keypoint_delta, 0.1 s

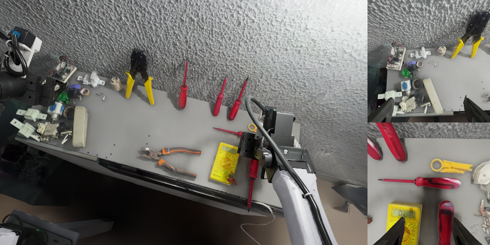R 208 663 185, 3 92 40, 97 6 -22, 60. L -342 480 295, 15 79 59, 95 6 -32, 88. Camera 750, 0 93 36, 100 0 0

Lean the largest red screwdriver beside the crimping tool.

R519490495503508483495505487 L500500500505500499496500501
